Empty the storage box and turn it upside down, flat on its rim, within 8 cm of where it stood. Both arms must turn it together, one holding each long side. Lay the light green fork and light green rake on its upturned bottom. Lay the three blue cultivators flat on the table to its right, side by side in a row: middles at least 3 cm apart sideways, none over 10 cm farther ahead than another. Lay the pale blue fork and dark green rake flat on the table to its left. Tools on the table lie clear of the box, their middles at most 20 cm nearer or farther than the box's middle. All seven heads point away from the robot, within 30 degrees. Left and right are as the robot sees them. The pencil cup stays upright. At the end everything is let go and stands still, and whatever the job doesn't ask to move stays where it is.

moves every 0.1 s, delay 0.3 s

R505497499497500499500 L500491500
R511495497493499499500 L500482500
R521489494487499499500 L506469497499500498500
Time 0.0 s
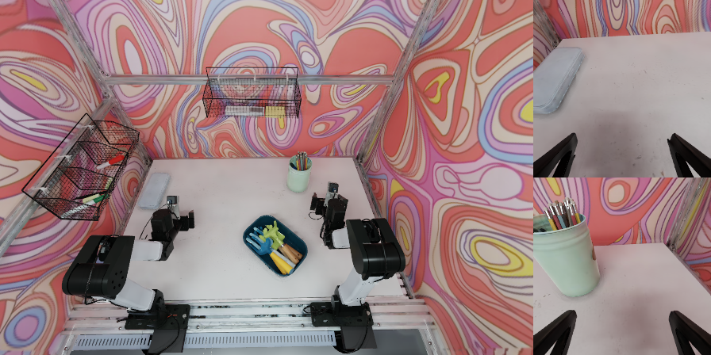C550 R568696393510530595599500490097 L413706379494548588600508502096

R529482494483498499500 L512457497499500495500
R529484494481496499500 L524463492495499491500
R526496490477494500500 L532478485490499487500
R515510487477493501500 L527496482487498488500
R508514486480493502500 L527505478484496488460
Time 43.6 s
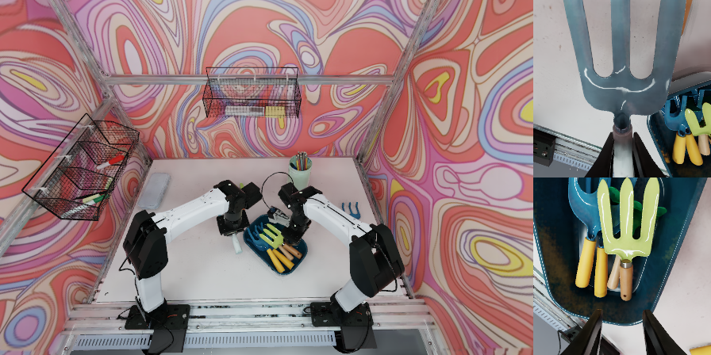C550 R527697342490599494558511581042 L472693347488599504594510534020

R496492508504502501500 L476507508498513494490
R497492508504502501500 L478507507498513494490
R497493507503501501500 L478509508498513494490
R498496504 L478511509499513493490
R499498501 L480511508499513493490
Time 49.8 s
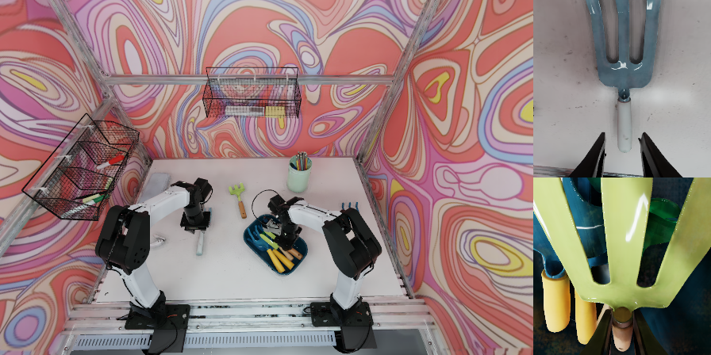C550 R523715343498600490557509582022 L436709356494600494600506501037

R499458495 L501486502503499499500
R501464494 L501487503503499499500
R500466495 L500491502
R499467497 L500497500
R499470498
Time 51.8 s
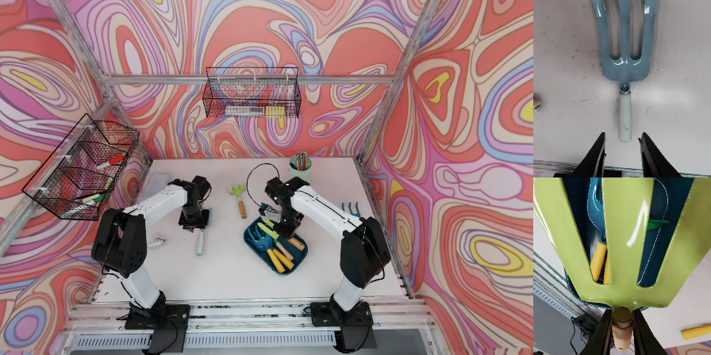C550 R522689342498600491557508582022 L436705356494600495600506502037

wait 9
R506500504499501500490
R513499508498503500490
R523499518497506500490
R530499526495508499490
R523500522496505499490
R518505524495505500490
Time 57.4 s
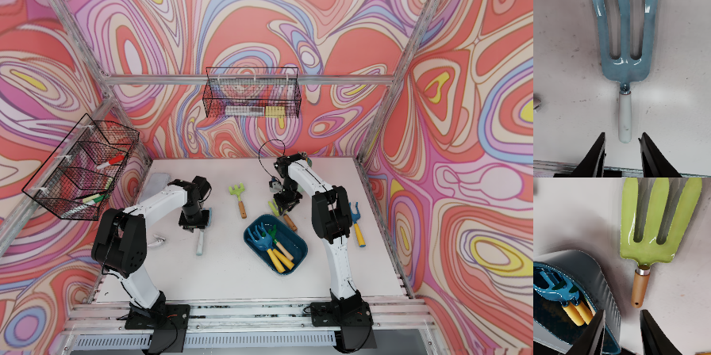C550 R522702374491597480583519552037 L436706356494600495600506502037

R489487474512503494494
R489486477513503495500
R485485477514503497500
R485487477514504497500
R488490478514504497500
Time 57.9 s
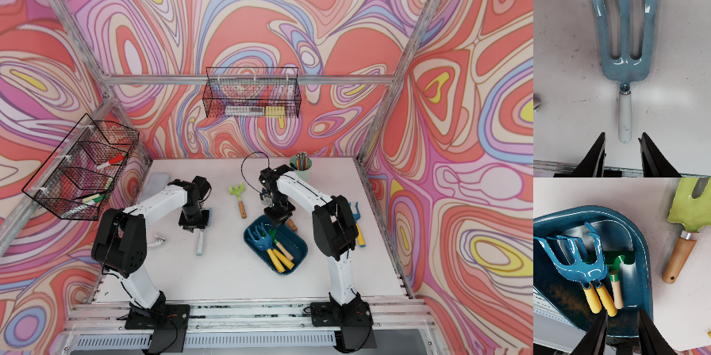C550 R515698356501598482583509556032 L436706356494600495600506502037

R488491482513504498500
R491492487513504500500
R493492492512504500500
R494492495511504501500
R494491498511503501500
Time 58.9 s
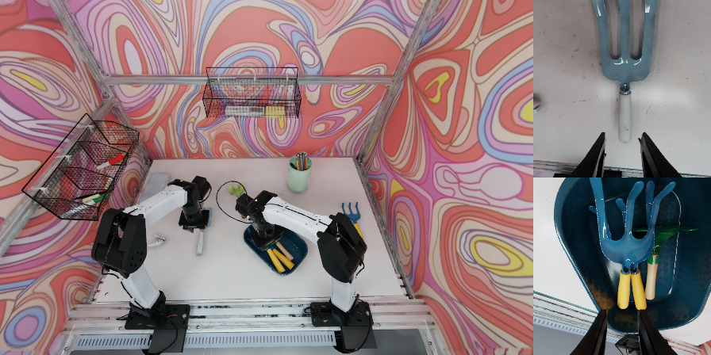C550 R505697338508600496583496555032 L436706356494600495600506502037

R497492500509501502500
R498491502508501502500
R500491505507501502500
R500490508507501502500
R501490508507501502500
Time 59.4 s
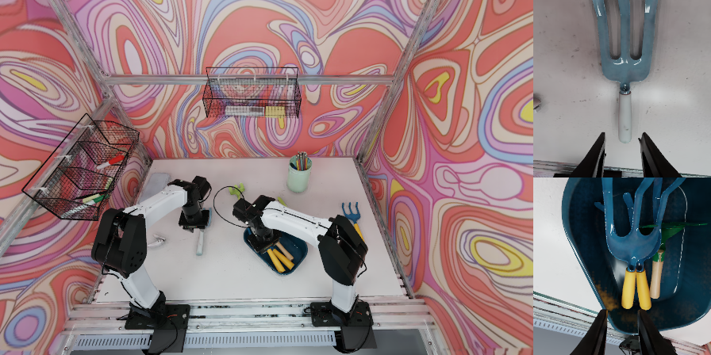C550 R504698335508600498583494555032 L436706356494600495600506502037

R501490508507501502500
R501490508507501502500
R501491506506501502500
R501495504504500501500
R501499502
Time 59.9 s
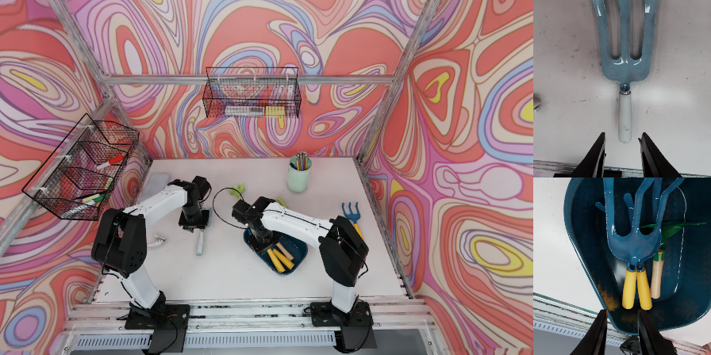C550 R504697335508600501584493554032 L436706356494600495600506502037

hold
hold
hold
hold
R501509500499501500493
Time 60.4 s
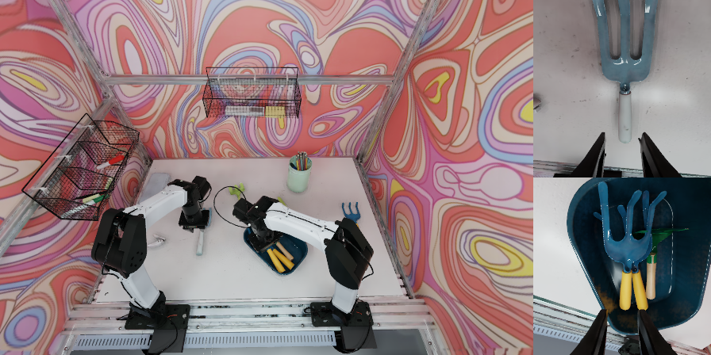C550 R504695336506600505584492553032 L436706356494600495600506502037

R503517500500501500493
R506530501
R506538504501502501500
R501528507502502503500
R497527509502502504500
R496529511503501504500
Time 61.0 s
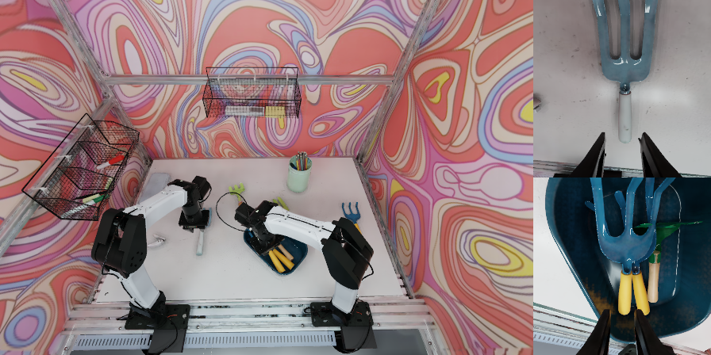C550 R506702335508600504584491554026 L436706356494600495600506502037

R498533509
R498532507
R496525508
R497519507
R497513505
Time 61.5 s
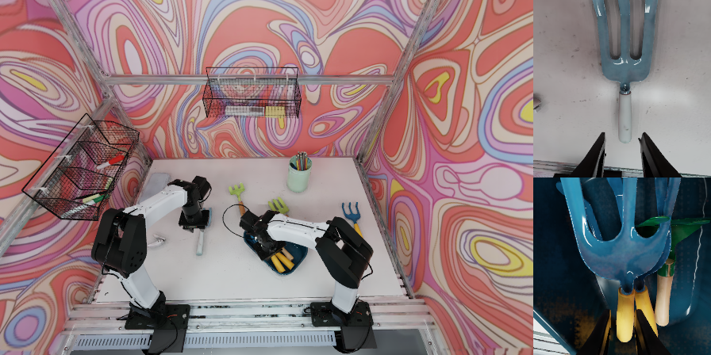C550 R508713335506600506585492552026 L436706356494600495600506502037

R499511503
R500510502
R500510502
R500510502
R500510502
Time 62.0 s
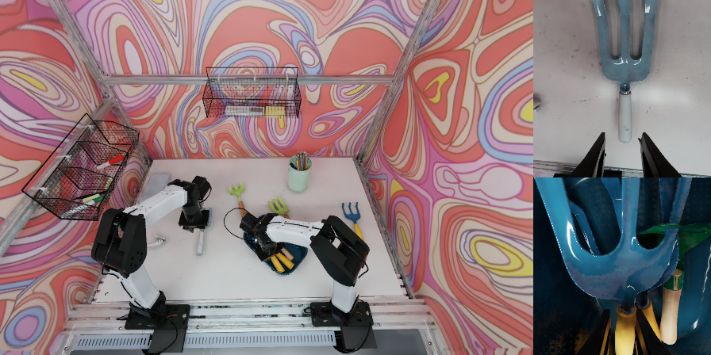C550 R507716336505600507585492552026 L436706356494600495600506502037

R500510502
R500509502
R500509502498501499484
R500509502498501499484
R499508501498500500490
R499508500498500500491
R499508500498500500491
R499508500
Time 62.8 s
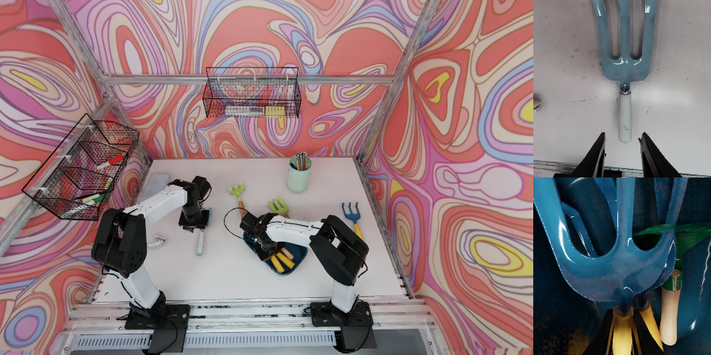C550 R507716337506600507585491552020 L436706356494600495600506502037

R499508500
R499502500
R500496501
R501484502
R503471504
R503455505
R505441503
R506433500
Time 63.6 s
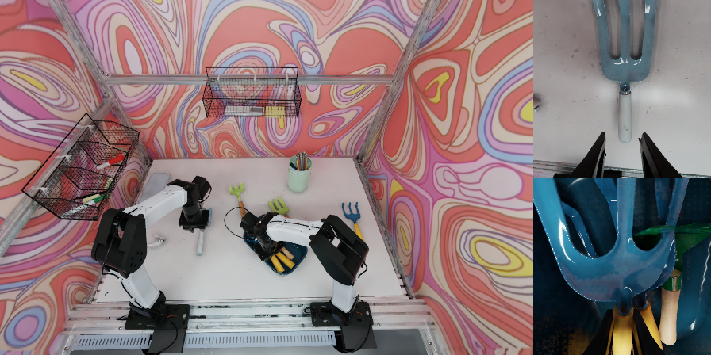C550 R508716337506600507585492552020 L436706356494600495600506502037

R508429496
R510438493
R511448490
R512465489497499498490
R511474490
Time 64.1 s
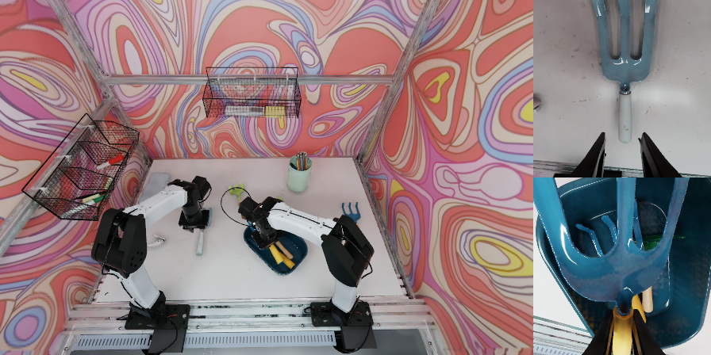C550 R506699341504600508586492551019 L436706356494600495600506502037

R509480492
R506481494
R503481495
R502481496
R502483497
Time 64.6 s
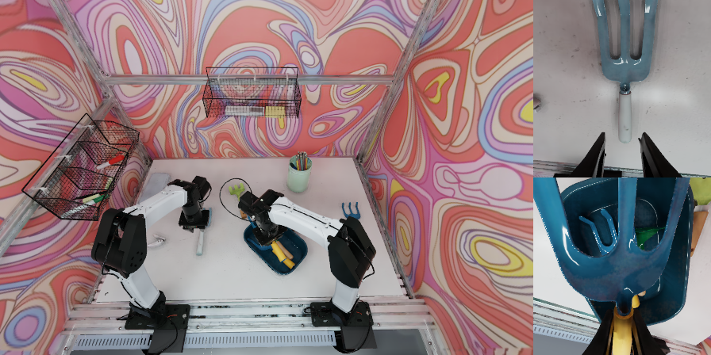C550 R508693340507600505585491552019 L436706356494600495600506502037

R502488497
R502495497
hold
hold
R499502501
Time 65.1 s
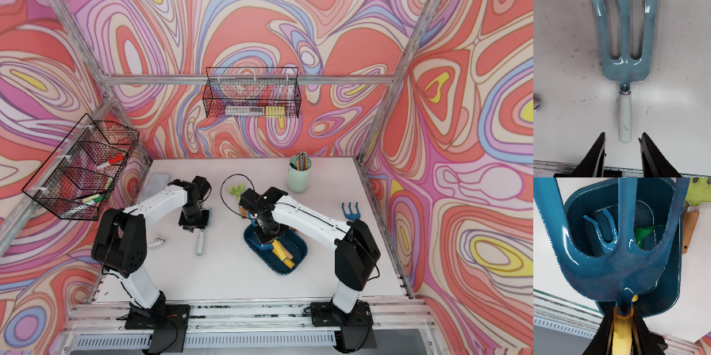C550 R509688339505600506585492552019 L436706356494600495600506502037

R499502501
R499502501
R499502501
R499502501
R499502501
R499502501
R499501501
R506497499500502499490
R514493498500504499490
R528489498500507497490
R541485497499511496490
R539486494499509495490
R542493497498511493490
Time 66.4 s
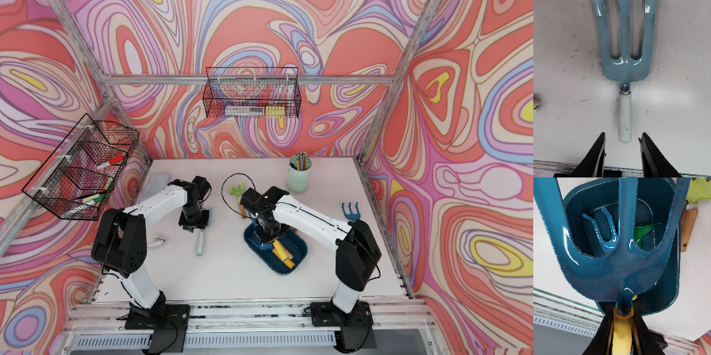C550 R510687340505600506586493551019 L436706356494600495600506502037

R545499500497512492490
R545503502497512492490
R546506508497513492490
R543509511498513492490
R539512512498511492490
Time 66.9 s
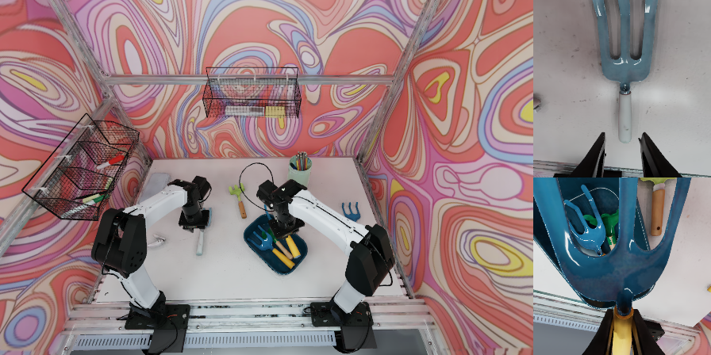C550 R523683342508600503592491539019 L436706356494600495600506502037

R536518516497510492490
R532523520497510492490
R528527521496509492490
R524530523496508493490
R522532525497508493490
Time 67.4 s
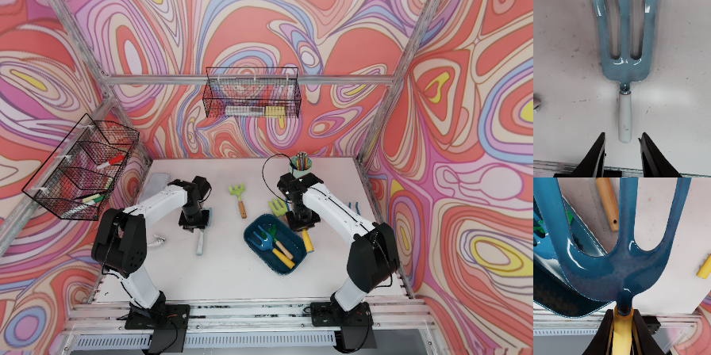C550 R538686348514599499597486521019 L436706356494600495600506502037

R519530525497507494490
R515532527498506495490
R512531529500506495490
R509528527501505496490
R507531524501504496490
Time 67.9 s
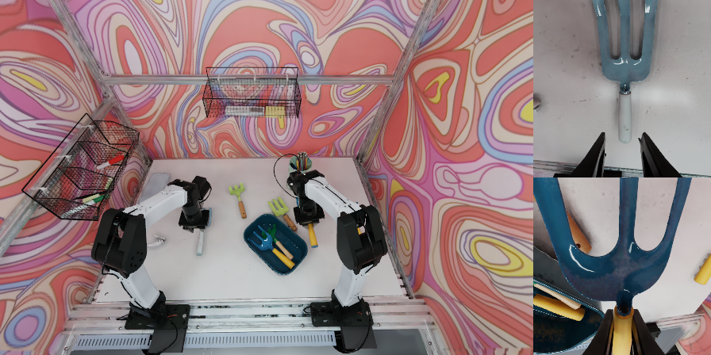C550 R547698357519598490598481509019 L436706356494600495600506502037

R505535522501504496490
R504526516501503497490
R504525510501502497490
R504523506501502497490
R504521503500502497490
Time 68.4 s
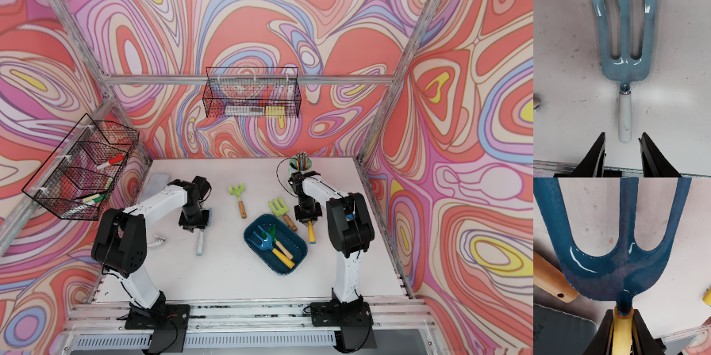C550 R549711365521597488598479504019 L436706356494600495600506502037

R505522498498501496490
R506516495498502496490
R506510494498502496490
R506507494498501496490
R507507493497501496490
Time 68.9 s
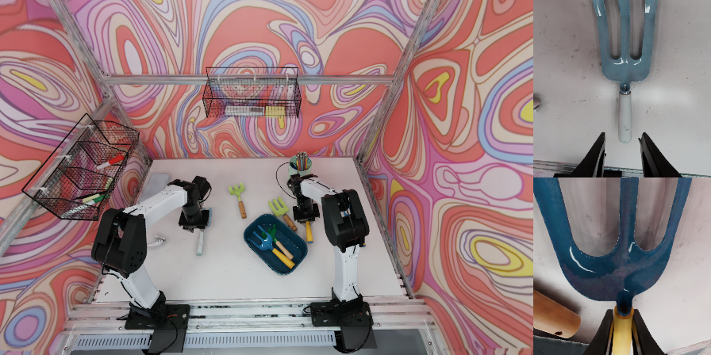C550 R548717369520597490598480503019 L436706356494600495600506502037

R507507492497501496490
R507507492497501496490
R506506493497501497519
R504504496498501498519
R502502497499501499514
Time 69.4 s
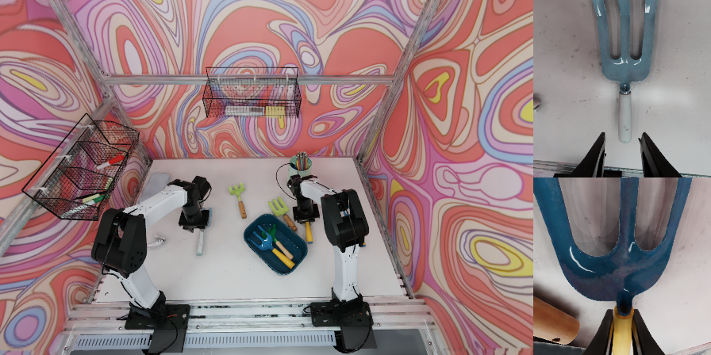C550 R548719369521597490598479503019 L436706356494600495600506502037

R501501498
R501501498
hold
R500492499
R500485498
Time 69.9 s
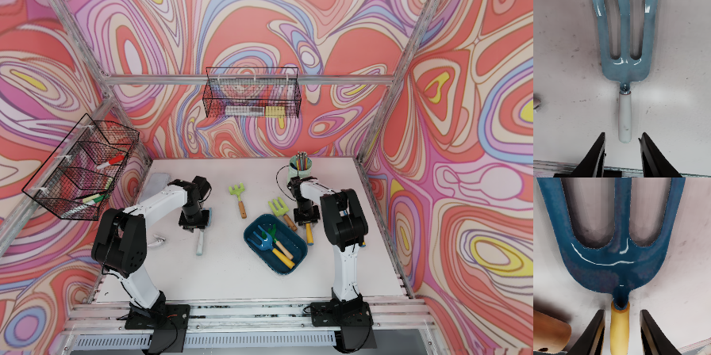C550 R549720368523597489597477502037 L436706356494600495600506502037

R500469499
R499454501
R494443501504498502500
R492438496505496502500
R485445486506490504500
R478454478506485505500
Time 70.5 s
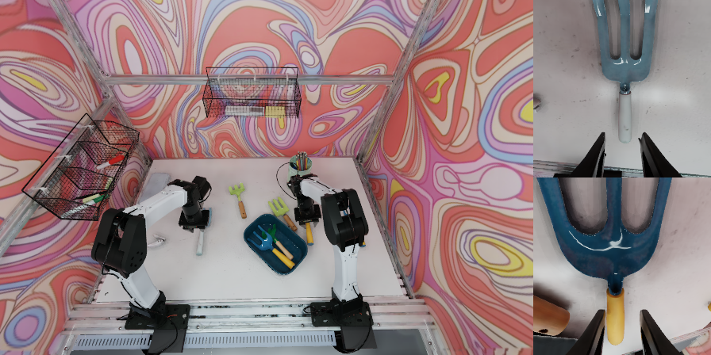C550 R550715367524596485597476503037 L436706356494600495600506502037

R469468471507479507500
R466479467507476508500
R474487477506481507500
R471489483508481509500
R467490484509479511500
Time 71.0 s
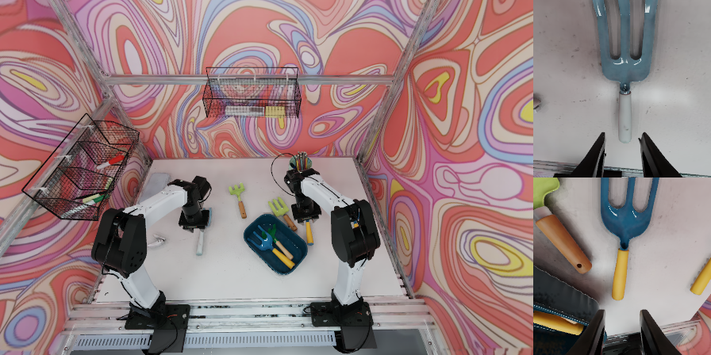C550 R544699360522597495597479514037 L436706356494600495600506502037

R471491487508482510500
R467490484509480511500
R464491483509479513500
R471493486507483511500
R467492485508481512500
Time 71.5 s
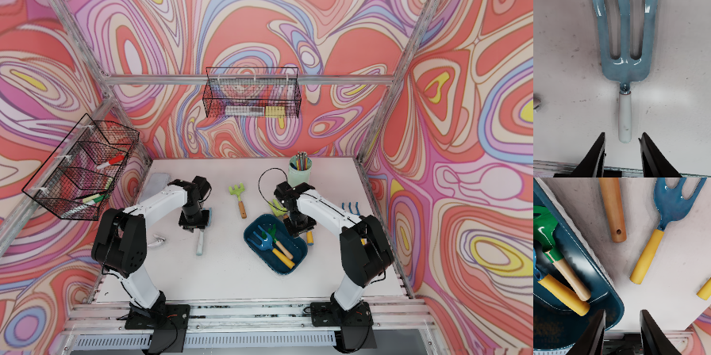C550 R536698350518598503592482535037 L436706356494600495600506502037

R467493487508482512500
R469494486507482511500
R469493487507483512500
R472494491507485511500
R475495491506487511500
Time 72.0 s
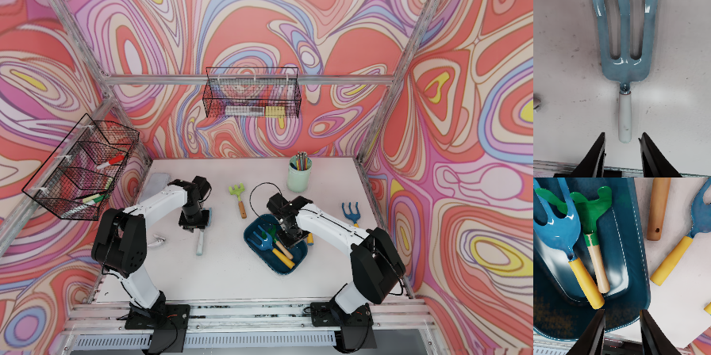C550 R529698342510599511585486551037 L436706356494600495600506502037

R475494493505488510500
R478493495505490510500
R481492498504492509500
R483492497504492509500
R482492497504492509500
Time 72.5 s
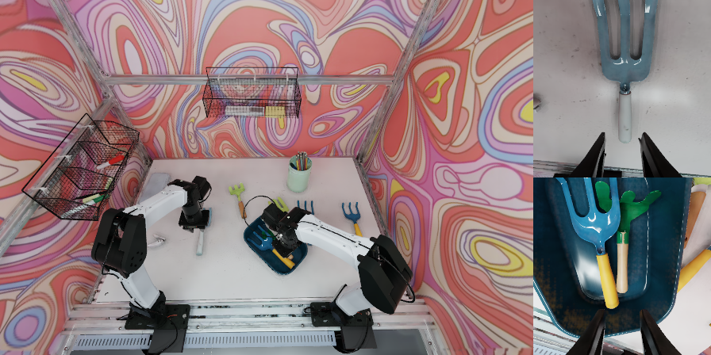C550 R523700336503599515576488564037 L436706356494600495600506502037

R482493495504491508500
R481493495504491508500
R482492497504492508500
R485492499503494508500
R487491500503495508500
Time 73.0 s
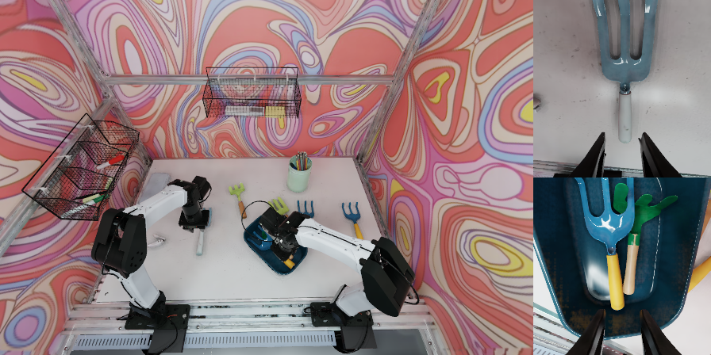C550 R520700334500599517573489568037 L436706356494600495600506502037

R487491500503496508500
R488491500503496507500
R488491501503496507500
R489492501502497506500
R493495500501498504500
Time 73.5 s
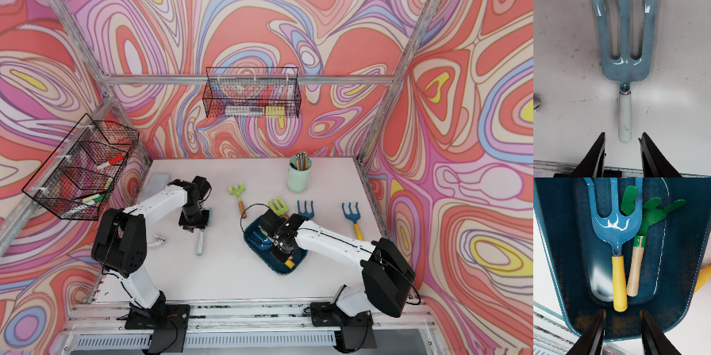C550 R519700333498598518571489570037 L436706356494600495600506502037

R496497500
R497498500
hold
hold
hold
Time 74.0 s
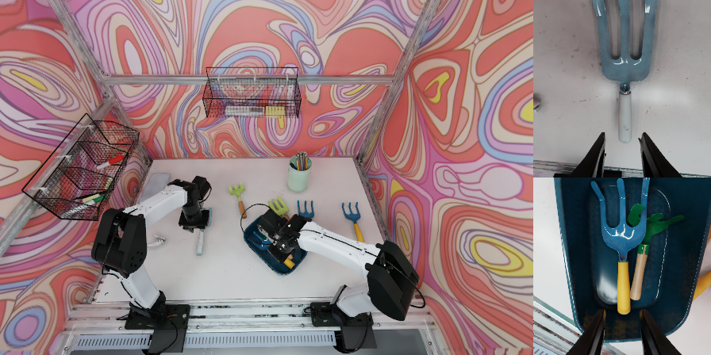C550 R517699333492598519569491571037 L436706356494600495600506502037

hold
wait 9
R500508502500500500494
R499515504500499500494
R498527507
R498540508
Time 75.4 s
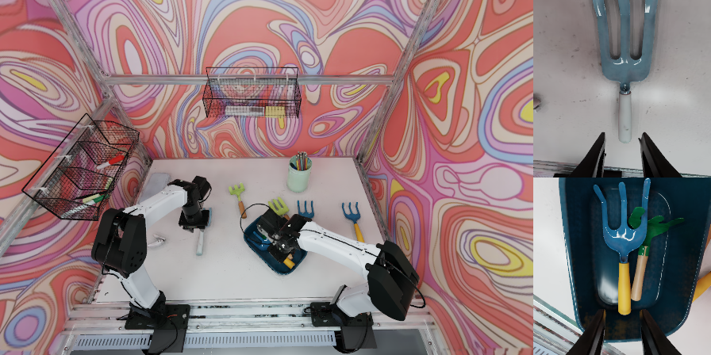C550 R516698333491598520569492572036 L436706356494600495600506502037

R499549508498498497500
R498549510
R497541511
R497535510
R499526507
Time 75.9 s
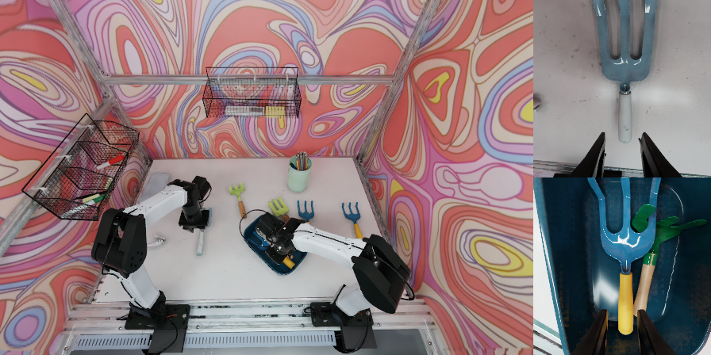C550 R515708335492598519568491572031 L436706356494600495600506502037

R500521505
R503515502
R504513500
R507512498
R508512496
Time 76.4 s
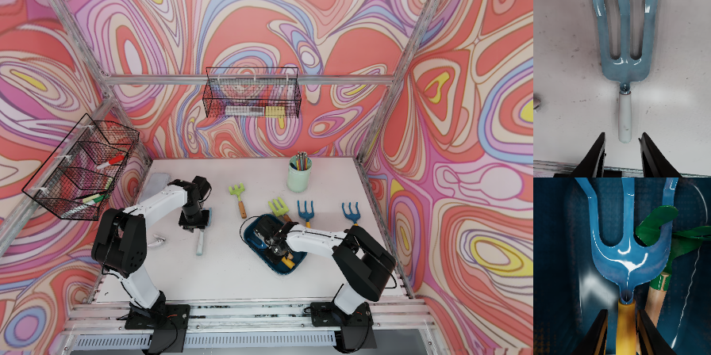C550 R512717338491597520568491573031 L436706356494600495600506502037

R509512496498500498500
R509512495498500498500
R508510496498500498500
R503506498
R500502500500500500478
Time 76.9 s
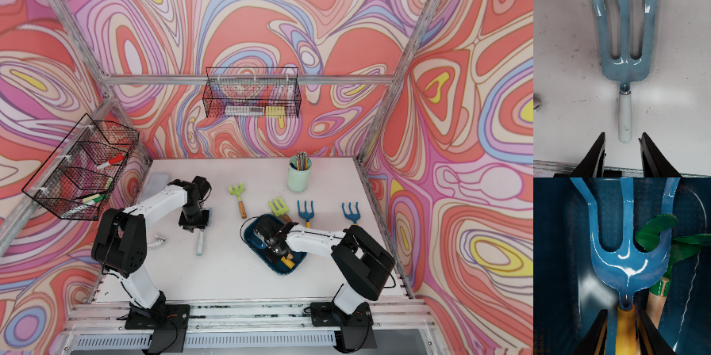C550 R512718339490597521568491573031 L436706356494600495600506502037

R500500500500500500478
R500500500500500500489
R500500500500500500490
R500500500500500500490
R500500500500500500490
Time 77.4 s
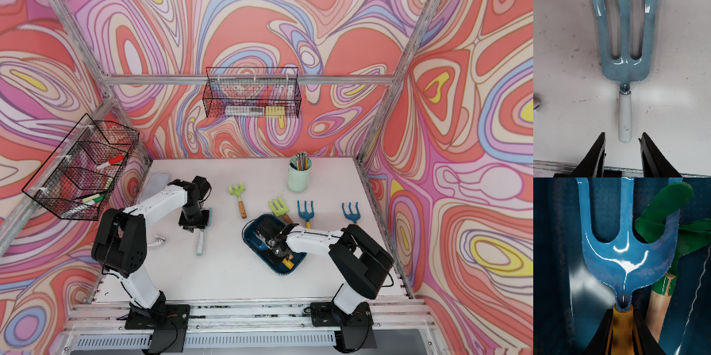C550 R514720338491598520568491573020 L436706356494600495600506502037

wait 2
R501494500 L500492500
R501488500 L500483500
R502475500 L506471499501499501500
R502462502 L512461499502498501500
R501449503 L523463495503495501500
R500443504 L530468490503492501500
R501452501 L526477488502491502500
R507457499 L528483489503489502500
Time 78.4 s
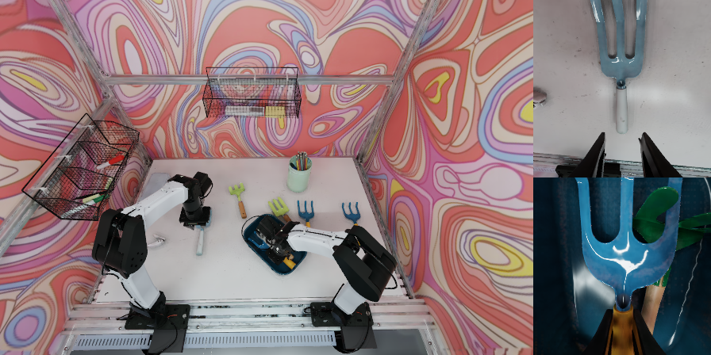C550 R515717338493598518568492573020 L437701357494600495600506502037

R511460498498502498490 L532487491505487502500
R512459499498503499490 L534490492505487502500
R517461503499505501490 L538493493505486502500
R523466505499508501490 L538497495505485502500
R527471506498509501490 L535499495505485502500
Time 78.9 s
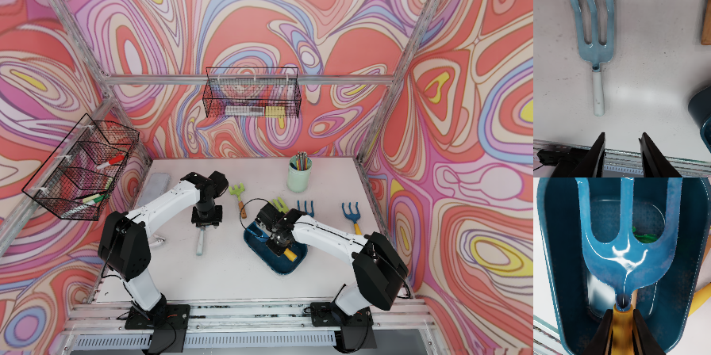C550 R515700340492598519569492572020 L452693353494600498599506509037

R531478508497510502490 L536499494505485501500
R534483511497512503490 L537498495506484501500
R534487512498512503490 L536498497506485500500
R534490512499512504490 L538499496506485500500
R533493513499512504490 L538500496505485500500
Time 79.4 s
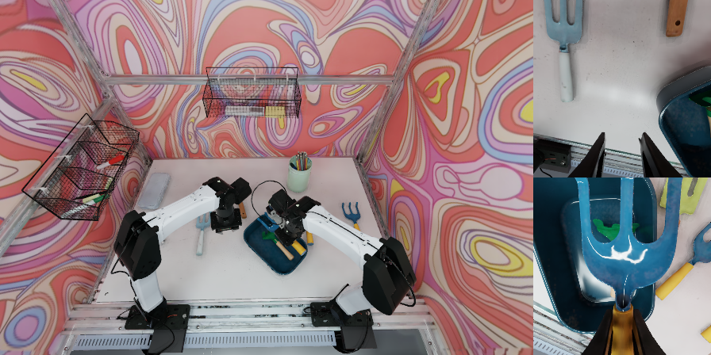C550 R525692344494598516578495563020 L469693349493600502597506522037

R531495512499511505490 L537500496505485500500
R532500512499511504490 L537501495505485500500
R532504511498511505490 L536501494505485500500
R530506510498511504490 L534501495505486500500
R530510513498511505490 L536502495505486499500
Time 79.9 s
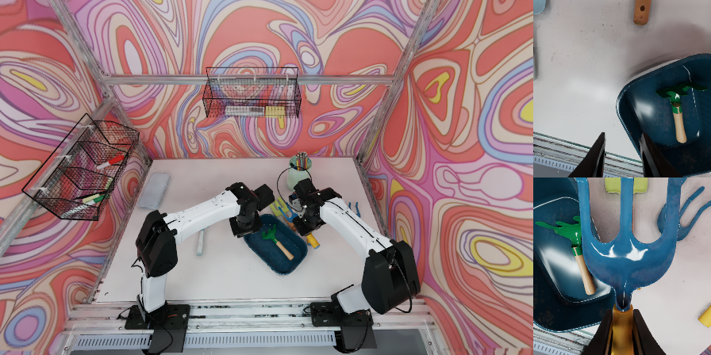C550 R540692351494599514589499545020 L486693347495600507594502535037

R529513514498511505490 L536503494505486499500
R528513514498510505490 L534503495505486499500
R529515515499511505490 L533504494505487499500
R528516516500511505490 L532505494504487500500
R526515516501510505490 L528505496504488500500
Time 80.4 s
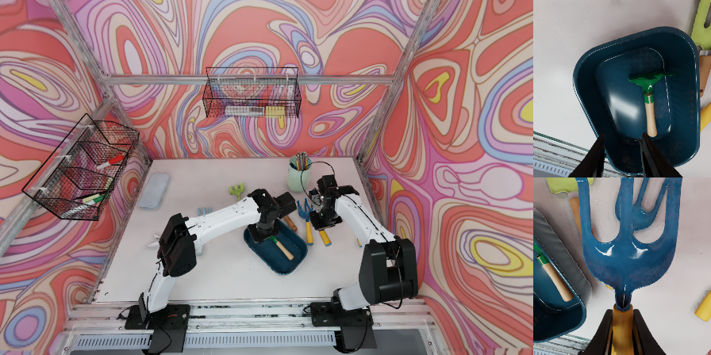C550 R555696356492599512596505527020 L503694344498599511588497547037

R522515514501509504490 L521505497503490500500
R517513513501507504490 L511505497502492502500
R513511511501506504490 L505503499502493502500
R510510509501504504490 L504502500502495502500
R508507508501504503490 L502502499502496502500
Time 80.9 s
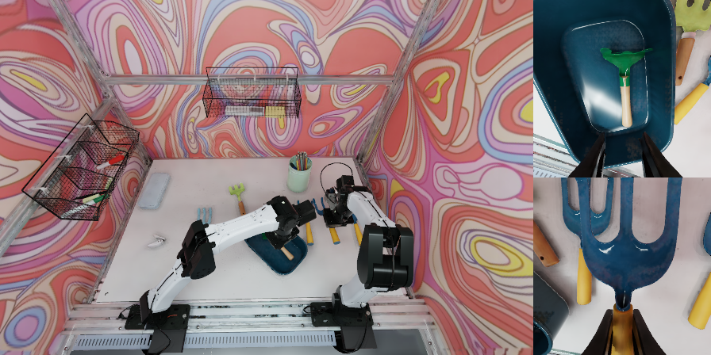C550 R568703361490599511599509510020 L517697341500599515582491557037

R504503505501502502490 L501502499502497502500
R502503504 L500502499502498502500
R502503504501501502490 L498502500502499503500
R504504504501502502490 L498502501501499503500
R505505503500503502490 L498502501501499503500
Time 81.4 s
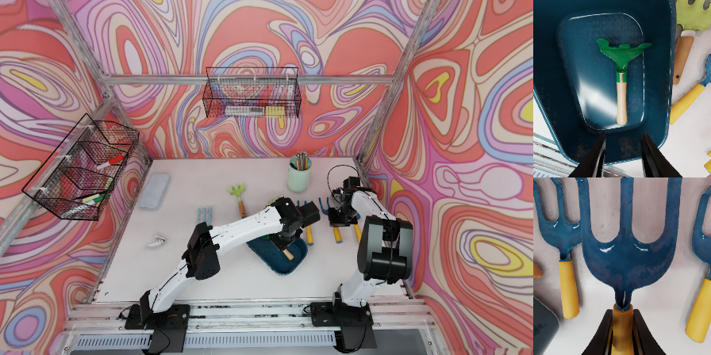C550 R572707364488599512599511504020 L520697341500599516579490561037

R504505503500502502490 L498502501
R502504502 L497501500
R500502502 L498500500
hold
R498500501
